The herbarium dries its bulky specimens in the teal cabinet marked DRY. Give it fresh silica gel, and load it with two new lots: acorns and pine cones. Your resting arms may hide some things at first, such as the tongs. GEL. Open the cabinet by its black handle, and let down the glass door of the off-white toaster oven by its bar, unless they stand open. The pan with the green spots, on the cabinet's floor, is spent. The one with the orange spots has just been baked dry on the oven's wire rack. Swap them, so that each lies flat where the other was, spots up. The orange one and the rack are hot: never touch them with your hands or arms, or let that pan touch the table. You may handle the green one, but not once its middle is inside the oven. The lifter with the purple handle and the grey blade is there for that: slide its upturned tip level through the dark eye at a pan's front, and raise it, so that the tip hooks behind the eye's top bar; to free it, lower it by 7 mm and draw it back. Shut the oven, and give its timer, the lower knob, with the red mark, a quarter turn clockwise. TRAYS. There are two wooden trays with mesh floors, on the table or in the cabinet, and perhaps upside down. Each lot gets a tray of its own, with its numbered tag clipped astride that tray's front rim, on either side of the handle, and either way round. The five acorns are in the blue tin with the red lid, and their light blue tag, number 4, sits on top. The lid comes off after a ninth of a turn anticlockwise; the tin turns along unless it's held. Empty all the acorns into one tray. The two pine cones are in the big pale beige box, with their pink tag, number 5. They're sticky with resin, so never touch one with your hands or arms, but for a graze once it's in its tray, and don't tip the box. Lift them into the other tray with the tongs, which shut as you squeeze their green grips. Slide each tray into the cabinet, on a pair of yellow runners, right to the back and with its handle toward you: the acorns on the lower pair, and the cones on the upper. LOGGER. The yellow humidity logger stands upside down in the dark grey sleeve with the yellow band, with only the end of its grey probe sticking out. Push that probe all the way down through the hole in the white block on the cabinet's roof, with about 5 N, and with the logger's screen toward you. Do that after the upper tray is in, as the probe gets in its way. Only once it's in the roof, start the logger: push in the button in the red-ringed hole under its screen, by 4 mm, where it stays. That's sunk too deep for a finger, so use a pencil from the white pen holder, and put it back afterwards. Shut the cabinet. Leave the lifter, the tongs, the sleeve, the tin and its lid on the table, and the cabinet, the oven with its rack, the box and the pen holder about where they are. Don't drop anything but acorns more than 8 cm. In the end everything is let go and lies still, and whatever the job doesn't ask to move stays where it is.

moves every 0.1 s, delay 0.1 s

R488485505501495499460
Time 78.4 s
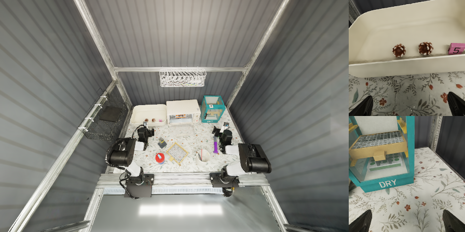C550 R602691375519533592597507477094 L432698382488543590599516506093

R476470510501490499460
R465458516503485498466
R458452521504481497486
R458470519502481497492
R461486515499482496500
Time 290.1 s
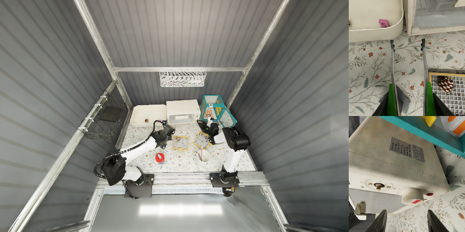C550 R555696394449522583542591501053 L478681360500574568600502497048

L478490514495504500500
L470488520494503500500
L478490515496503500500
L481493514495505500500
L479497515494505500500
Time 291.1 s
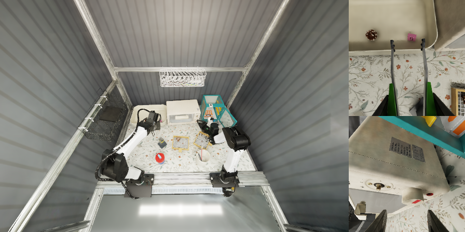C550 R555696394449522583542591501053 L455673375497580560600502502048

L479503519495503499500
L481505518495505499500
L479507518495505499500
L470508524495503499500
L478507518496503499500
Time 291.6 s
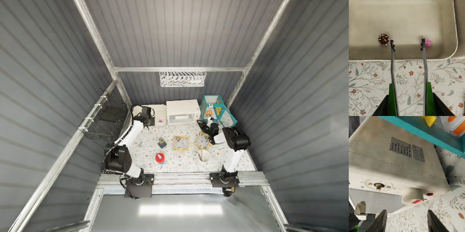C550 R555696394449522583542591501053 L443673382496583556600502504048

L480508519496504499500
L478508520495504498500
L470509525495503498500
L477509519496502498500
L482513514493503498500
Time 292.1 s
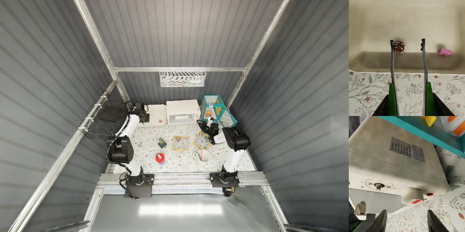C550 R555696394449522583542591501054 L430675391493585552600503508048

L486514512491504497500
L484514514490504497500
L485515509490503497500
L493518501486503497500
L500520496484504496500
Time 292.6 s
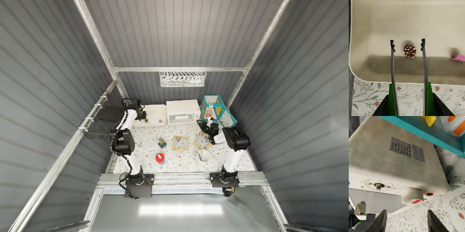C550 R555696394449522583542591501054 L423677397493590544600504508048

L502522494483503495500
L503520492486503496500
L502519490486502496500
L502517491487502496500
L502517493486502495500
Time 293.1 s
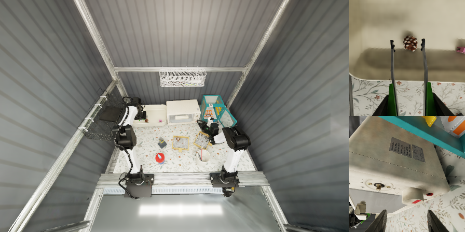C550 R555696394449522583542591501054 L423681397495595530600503507048

L502520492485502495500
L502519491486502495500
L502516490489502496500
L502512491492502496500
L501510493495502496500
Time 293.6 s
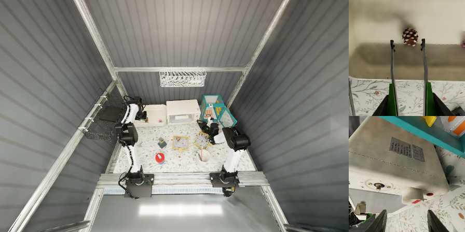C550 R555696394449522583542591501054 L423685396496598519600503506048

L501509496496502496500
L501510497496501496500
L501509498497501497500
L502506499
L502502499
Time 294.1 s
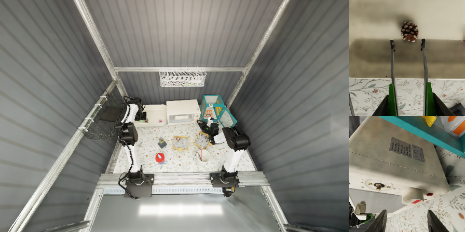C550 R555696394449522583542591501054 L423687395499599515600500505048

hold
hold
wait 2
L502506503
L504511507500501500500
L505515510
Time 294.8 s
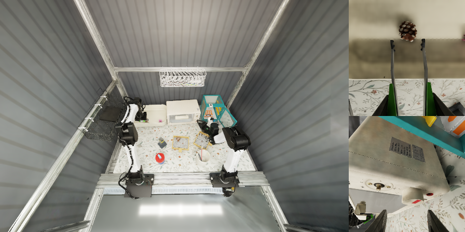C550 R555696394449522583542591501054 L423687395500599515600499505048

L505519513501502500500
L504519513
L504516513
L504512510
L503511510
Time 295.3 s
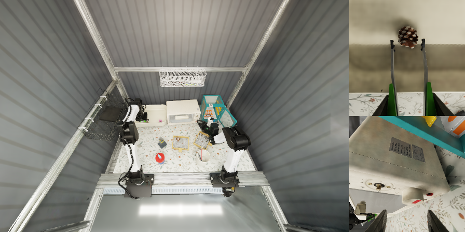C550 R555696394449522583542591501054 L423692398500599515600499504048

L503509510
L503508510
L503507511
L503505513
L503504514
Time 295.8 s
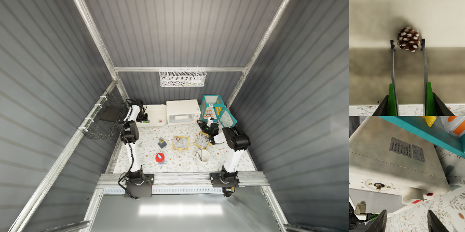C550 R555696394449522583542591501054 L423697399500599514600499504048

L503502512503501500500
L503500509
L503499508
L503499507
L503499507
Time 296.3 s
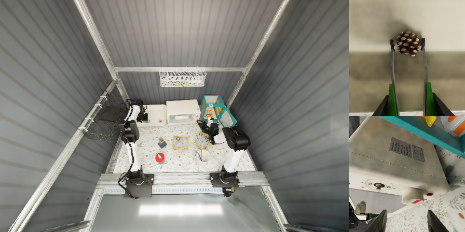C550 R555696394449522583542591501054 L423698400500599515600499504048

L504499507
L503499506
L503499504
L502499503
L502500501
hold
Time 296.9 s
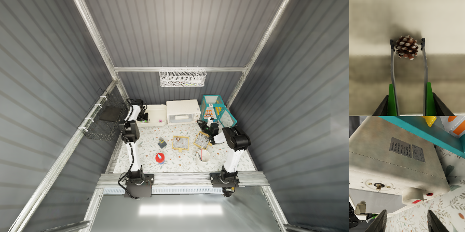C550 R555696394449522583542591501054 L423697402500599516600499504048

hold
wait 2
L500501499499500500495
L500501499499500500495
L500501499499500500492
L500500499499500500492
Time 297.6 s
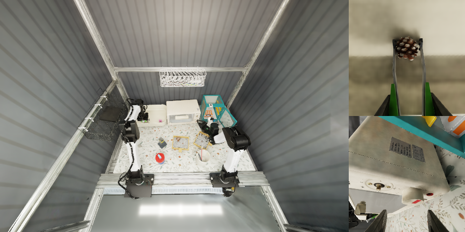C550 R555696394449522583542591501054 L423697402500599517600499504044

L500500499500500500492
L500499499500500500492
L500499499500500500495
L500499499500500500495
L499491499500500500506
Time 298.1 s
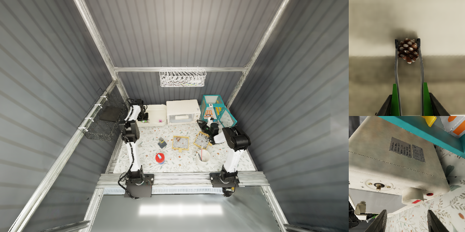C550 R555696394449522583542591501054 L423698402500599516600499504042

L499482499
L499474500
L499471499
L499483496
L500495493496500500500
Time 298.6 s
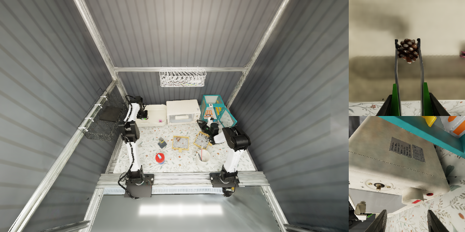C550 R555696394449522583542591501054 L423689404500598520600499503042

L500504493496500500500
L499505495497500500500
L499502498
L499502498
L499502499
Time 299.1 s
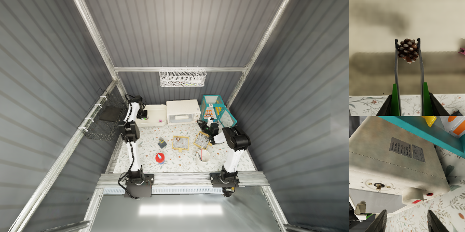C550 R555696394449522583542591501054 L423688402500599517600499503042

L499502499
L499502500
hold
hold
hold
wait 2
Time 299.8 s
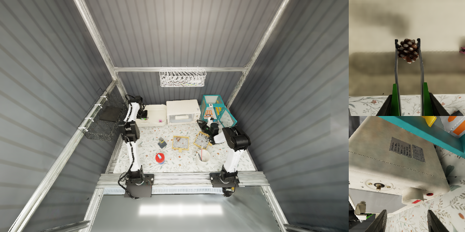C550 R555696394449522583542591501054 L423689402500599516600499503042

L500490497508500501500
L501480493516500502500
L501466492525500503500
L500443502535500503500
L509431509538501503500
L518434506534502503500
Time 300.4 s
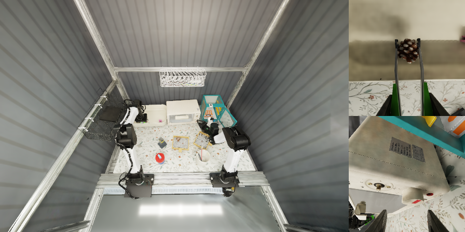C550 R555696394449522583542591501054 L424686394499596528600500503042

L529453499526503502500
L536469492519503501500
L537480488515501500500
L526482494512499499500
L525481493513498499500
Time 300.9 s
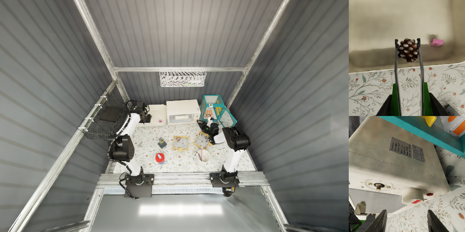C550 R555696394449522583542591501054 L438676388501589546600501495042

L526480492513498499500
L531481485513499499500
L527480490513499498500
L526480491513499498500
L527481490513498498500
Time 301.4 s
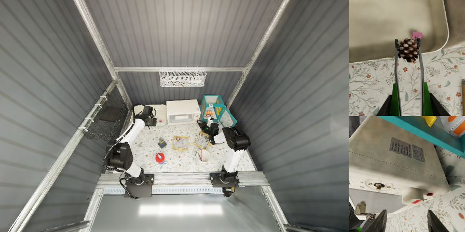C550 R555696394449522583542591501054 L452675380504586552599501490042

L532483486513498498500
L526482490512498498500
L525482491512497497500
L526482491512497497500
L531484486513498497500
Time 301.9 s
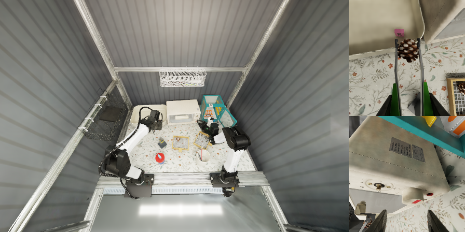C550 R555696394449522583542591501054 L463675373505583555599503486042

L526483489512498496500
L524482489512497496500
L526482490512496496500
L530483486512497496500
L526484489511497495500
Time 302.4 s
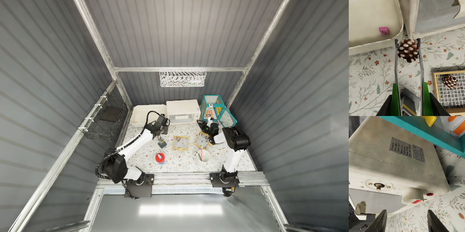C550 R555696394449522583542591501054 L476675365508580559598504482042

L523484490511496495500
L525483489512496495500
L530483486512496495500
L525484488511497494500
L524485490511496494500
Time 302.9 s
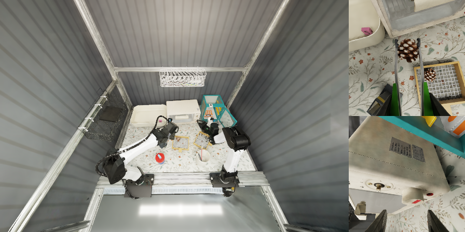C550 R555696394449522583542591501054 L490674356512576563597505477042

L526486490511496495500
L531488486511496495500
L527489490509497495500
L526490492509496494500
L529489492510495493500
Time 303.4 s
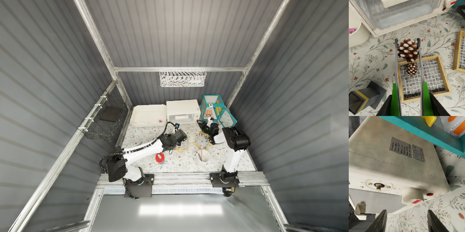C550 R555696394449522583542591501054 L502675348514573567596506473042

L535490489511496493500
L531488492510497492500
L523497498510496492500
L518506502509495492500
L518517501509496493500
